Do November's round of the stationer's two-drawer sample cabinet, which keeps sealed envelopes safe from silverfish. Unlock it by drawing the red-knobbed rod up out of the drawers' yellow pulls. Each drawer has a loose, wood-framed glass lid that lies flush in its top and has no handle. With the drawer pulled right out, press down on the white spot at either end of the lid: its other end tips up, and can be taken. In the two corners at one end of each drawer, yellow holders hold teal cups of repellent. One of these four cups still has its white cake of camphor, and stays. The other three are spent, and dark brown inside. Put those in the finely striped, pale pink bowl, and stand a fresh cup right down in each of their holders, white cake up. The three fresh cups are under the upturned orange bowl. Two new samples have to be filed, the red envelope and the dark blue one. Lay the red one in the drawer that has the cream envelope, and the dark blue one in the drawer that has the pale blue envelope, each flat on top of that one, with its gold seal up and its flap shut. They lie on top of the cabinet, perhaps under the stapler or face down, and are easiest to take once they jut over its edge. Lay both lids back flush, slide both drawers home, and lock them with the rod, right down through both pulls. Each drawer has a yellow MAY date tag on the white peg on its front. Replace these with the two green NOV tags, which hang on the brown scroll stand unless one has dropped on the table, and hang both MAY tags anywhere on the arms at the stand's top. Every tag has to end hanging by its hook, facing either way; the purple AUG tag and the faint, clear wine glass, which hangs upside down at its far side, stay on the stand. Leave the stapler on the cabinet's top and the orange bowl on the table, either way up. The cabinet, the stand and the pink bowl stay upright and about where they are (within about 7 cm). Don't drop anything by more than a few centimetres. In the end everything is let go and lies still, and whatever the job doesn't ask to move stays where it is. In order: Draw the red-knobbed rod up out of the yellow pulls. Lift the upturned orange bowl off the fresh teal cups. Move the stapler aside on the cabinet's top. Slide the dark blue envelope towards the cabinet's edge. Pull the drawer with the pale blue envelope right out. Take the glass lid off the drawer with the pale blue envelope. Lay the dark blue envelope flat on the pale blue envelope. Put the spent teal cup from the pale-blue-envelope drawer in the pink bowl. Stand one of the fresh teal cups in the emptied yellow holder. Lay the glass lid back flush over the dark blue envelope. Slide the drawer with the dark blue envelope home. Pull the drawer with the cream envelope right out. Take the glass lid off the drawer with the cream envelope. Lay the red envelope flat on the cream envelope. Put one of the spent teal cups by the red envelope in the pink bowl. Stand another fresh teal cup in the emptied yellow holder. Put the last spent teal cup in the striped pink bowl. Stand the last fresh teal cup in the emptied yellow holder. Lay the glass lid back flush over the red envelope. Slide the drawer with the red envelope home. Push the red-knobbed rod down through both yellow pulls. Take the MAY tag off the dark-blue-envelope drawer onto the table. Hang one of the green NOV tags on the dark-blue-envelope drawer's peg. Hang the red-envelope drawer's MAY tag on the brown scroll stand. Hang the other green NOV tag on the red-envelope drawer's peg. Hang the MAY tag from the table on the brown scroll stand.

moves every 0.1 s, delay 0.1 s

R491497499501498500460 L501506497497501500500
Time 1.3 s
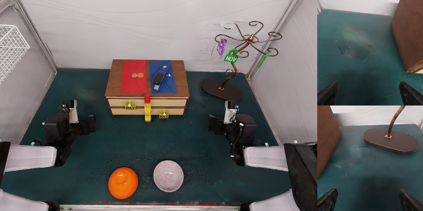C552 R574656358498544590600504500092 L422658354498547588600494505091

R483494497501496499460 L502512494494501500500
R458483495504491499473 L508518480486505501479
R438471492507486499493 L514522468480509501479
R425459492510484500500 L528509451475516502488
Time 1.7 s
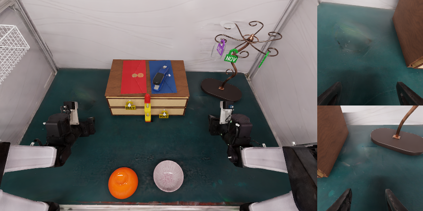C552 R562654356488542590599503511046 L423661350499555583600495504071

R424455492511484501500 L540498439472522503500
R424453494511484502500 L549490429470526505500
R423449496512484503500 L550489426467527507500
R421447495513483505500 L549491422465527510500
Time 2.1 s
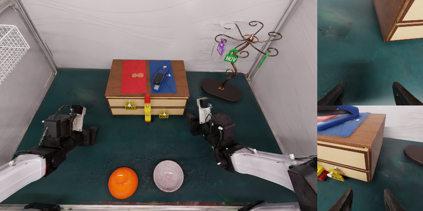C552 R534642353467533589594501534046 L437654335515570570598498481071

R419447494514481506500 L546493418464527513500
R427459495513481506500 L543494416465527517500
R434471496512482505500 L539491417467528520500
R453484498509485504500 L536491423469529523500
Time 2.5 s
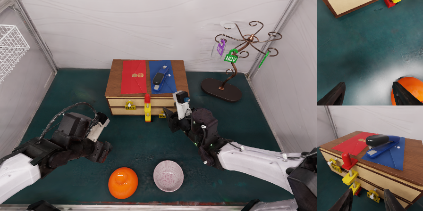C552 R510631351448522583585501553046 L458649313525589539585499448071

R465488498508488504500 L533493429471529525500
R480486500507492504500 L524499443476525525500
R487484501507495504500 L516502455480521524500
R490483501506497504500 L505502471487514519500
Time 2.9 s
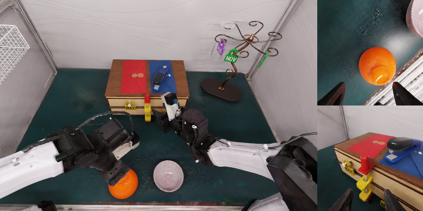C552 R503632350441520578580500560046 L472648294512599508562499422071

R492483502506498504500 L499500482491509514500
R492486502505498503500 L495497490495505509500
R492487501504498503500 L493496494497502506500
R494489501503498502500 L494496497499502504500
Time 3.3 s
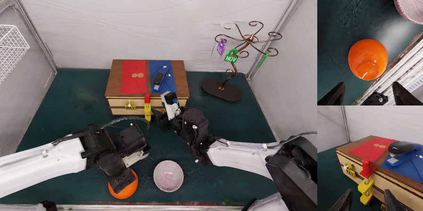C552 R502630351440516578579500561046 L474649290503600501558499418071

R496493500 L495496497499501503500
R499497500 L495496498499501503500
L496496498499501503500
L496496499
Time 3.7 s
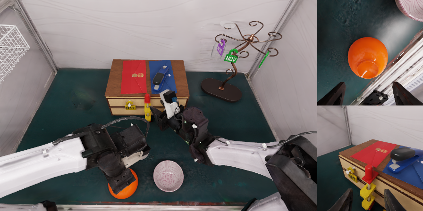C552 R501628351439514578578500562046 L473649290502600501557500418071

L498497499
L498499499
hold
hold
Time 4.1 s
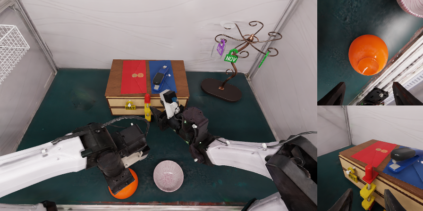C552 R501628351439514578578500562046 L472648290500600500557500418071

hold
hold
R496502506 L505508503502500498500
R491503511 L508516506503500497500
R483507520 L506527504
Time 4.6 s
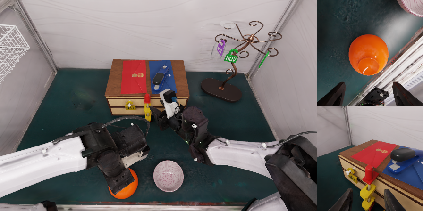C552 R500627352439513578578500562046 L473649290501600502557501418071

R479511525 L501535501500500500500
R481510523 L499531499
R485507518 L500524500500500500500
R490502512 L501514500
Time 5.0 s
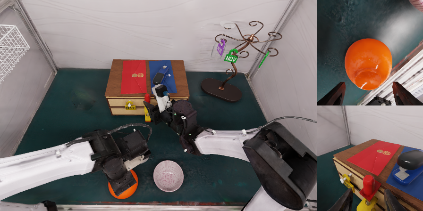C552 R494631360439515578578500562046 L473657290500600501556501417071

R491501510 L500509500
R495502505 L499507499
R497503502 L498507498
R499504500 L497507498
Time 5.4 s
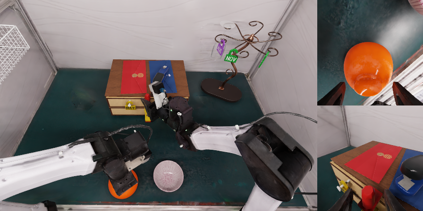C552 R492630362439514578578500562046 L474658291501600502556501417071

R499503500 L496506498
R499503500 L497505498
R499503500 L499502499
R499503500
